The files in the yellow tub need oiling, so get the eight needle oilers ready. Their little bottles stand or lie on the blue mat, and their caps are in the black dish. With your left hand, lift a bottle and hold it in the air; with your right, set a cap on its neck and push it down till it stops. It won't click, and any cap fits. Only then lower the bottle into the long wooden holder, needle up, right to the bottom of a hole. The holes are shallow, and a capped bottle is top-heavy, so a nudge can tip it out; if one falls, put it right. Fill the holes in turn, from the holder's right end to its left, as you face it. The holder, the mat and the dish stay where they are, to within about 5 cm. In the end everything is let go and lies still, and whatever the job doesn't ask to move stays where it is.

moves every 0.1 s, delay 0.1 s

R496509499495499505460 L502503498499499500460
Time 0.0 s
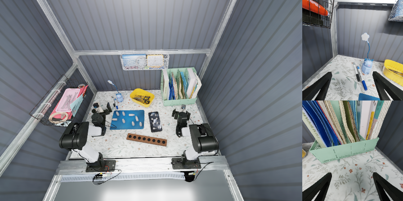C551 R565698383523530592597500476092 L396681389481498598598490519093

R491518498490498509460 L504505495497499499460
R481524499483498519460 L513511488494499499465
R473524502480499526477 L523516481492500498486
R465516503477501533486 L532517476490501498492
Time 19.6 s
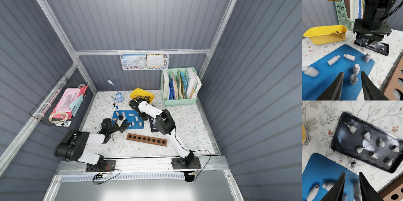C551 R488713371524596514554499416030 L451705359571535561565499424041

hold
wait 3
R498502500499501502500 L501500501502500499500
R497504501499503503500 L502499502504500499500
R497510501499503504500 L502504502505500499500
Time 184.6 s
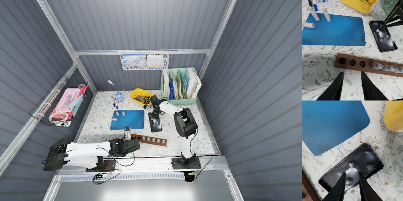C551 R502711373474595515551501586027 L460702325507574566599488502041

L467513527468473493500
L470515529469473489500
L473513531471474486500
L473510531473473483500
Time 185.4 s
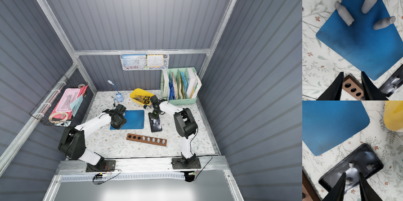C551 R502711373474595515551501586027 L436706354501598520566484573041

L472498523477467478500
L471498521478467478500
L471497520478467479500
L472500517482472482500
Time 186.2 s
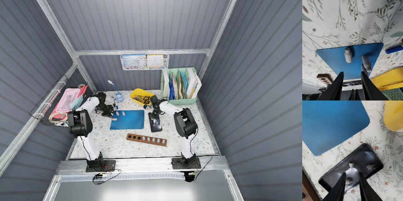C551 R502711373474595515551501586027 L413707376527596503507495600041

L503505492495499497500
L504504492495499497500
L504504492495500497500
L504504492495499497500
L504504492495500498500
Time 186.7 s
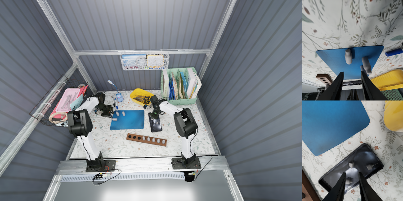C551 R502711373474595515551501586027 L412707375528596502505496600041

L503504493496500498500
L502502495497500499500
L501501497
L501500498
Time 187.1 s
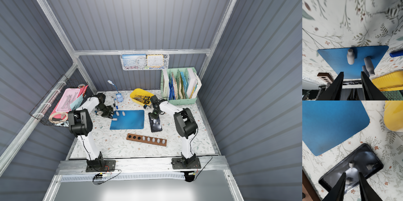C551 R502711373474595515551501586027 L413708374529596499505499600041

hold
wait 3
R498504501501500500500 L499505502501500500500
R496507503502500501500 L498509503502500500500
R496513503 L498515503
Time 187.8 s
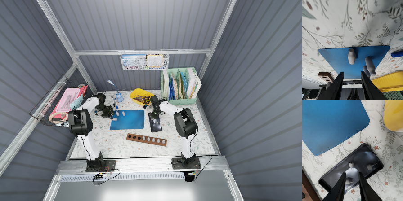C551 R502711373474595515551500586027 L413708374530596499505500600041

R497518500 L499520503
R499524496 L499522502
R500525495 L499522502
R500522496 L499519502
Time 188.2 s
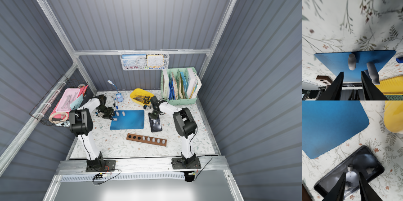C551 R501714374473595517551499586027 L413714373530595498505500600041

R499519496 L499517503
R499516496499500499500 L498513503502500500500
R500514495 L498511502
R500513494 L498509501
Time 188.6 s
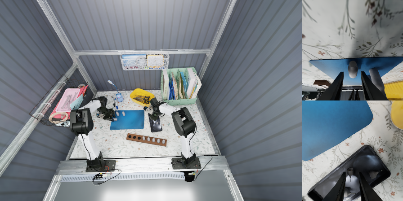C551 R501718374473595517551499586027 L413718373530595498505500600041

R501511494 L499508499500500500500
R501510493 L499506500
R501508494 L498504501
R501508494 L498503501
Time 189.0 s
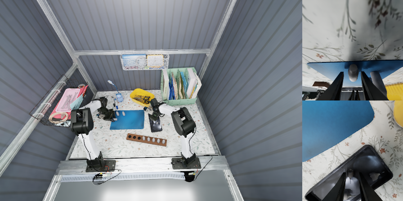C551 R502720374473595517551499586027 L413720373530595498505501600041

R500507494 L498502501
R500507494 L498501501
R500506495 L498501501
R500504497
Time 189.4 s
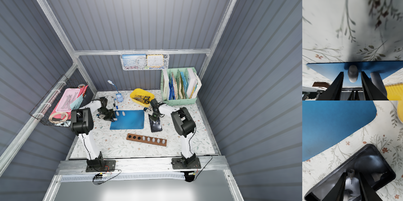C551 R502721373474595516551499586027 L413720373530595498505501600041

R500502499
hold
hold
hold
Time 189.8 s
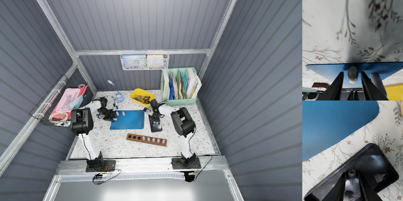C551 R502721373474595516551500586027 L413720373530595498504500600041

hold
R500500500499500500482 L500499500501500500474
R500500500499500500482 L500499500501501500474
R501500500499500500490 L500499500501501500486
R500500500500500500495 L500498501
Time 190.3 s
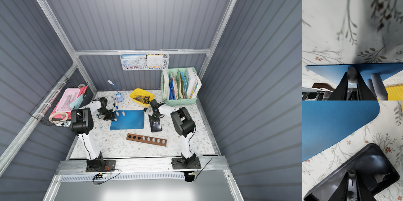C551 R502722373474595516551500586015 L413721373530595498505501600019

R500500500500500500495 L500498501
R500500500499500500495 L500498501
R501500498499500500505 L501492501502502500506
R502500497498500499500 L502485501503504501500
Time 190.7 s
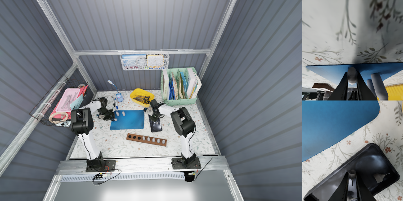C551 R502722373474595516551500586015 L413721373530595498505500600019

R503494493495502499500 L512474501512513502500
R505488489493504499500 L521462500521521504500
R502472488488513501500 L531457497529529505500
R499458489485521504500 L538459497534534506500
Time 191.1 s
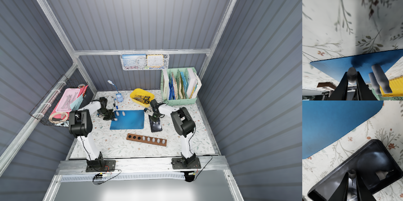C551 R503721370476597511553503585015 L416715371529596504517491598019

R494447493483529507500 L538471499536535508500
R493445492482534509500 L537481502536535508500
R492451489480537509500 L536488506537534509500
R492455487479538508500 L536489509539534509500
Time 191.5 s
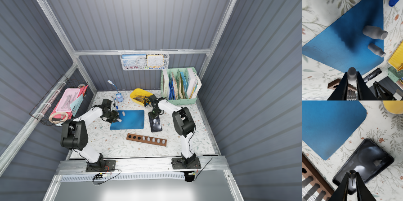C551 R500709370474596504572517567015 L430708365531593522550465579019

R489462486479539507500 L537489511541533509500
R487468486479539507500 L539487513542533508500
R484478483477538506500 L540485513544532507500
R481483481477538505500 L541483513545532506500
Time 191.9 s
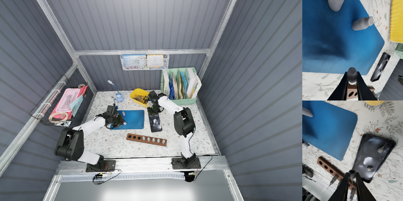C551 R497699368468595498589531532015 L441710360536586537575450543019

R478487479476537503500 L541480511547531506500
R477490477475536502500 L542475510548530505500
R478490477475536501500 L543470509550529504500
R480489477475536500500 L544465507551528502500
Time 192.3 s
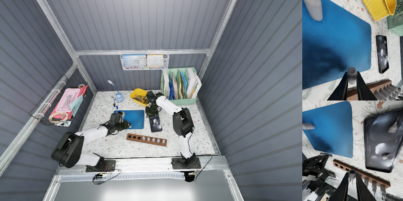C551 R491697363464593490593535492015 L453713355547574549585448498019

R481486476474536499500 L544459506553527501500
R482485476474535498500 L544454505553525499500
R483484476474535496500 L544452505553524498500
R485484475473534495500 L544453504552522498500
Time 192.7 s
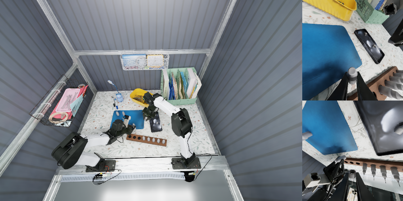C551 R485695356461590480585527454015 L465711351561554558579460453019

R485484476474533495500 L542456503550520497500
R486485476475531494500 L541456501548518496500
R488489480480525495500 L536464501540515496500
R490492484484520496500 L533470499533513496500
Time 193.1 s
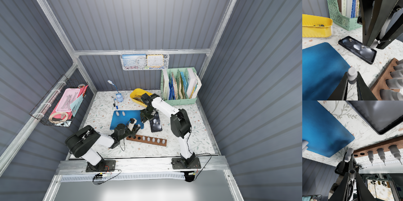C551 R481692349459587472567508427015 L476708349573536558566485427019

R495498490490512498500 L525474501523509496500
R500502493494506499500 L519476503514505496500
R501503495497502500500 L514474506511503494500
R501501496 L512476506509502494500
